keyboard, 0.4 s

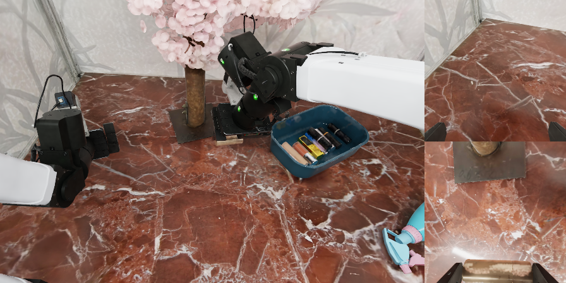R 48 417 399, -25 91 34, 95 17 26, 62. L -291 449 427, -28 41 87, 95 1 30, 96. Camera 541, 1 74 67, 100 -2 0

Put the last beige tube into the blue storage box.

R> d118 r3 w9 k9 e24 j2 x41
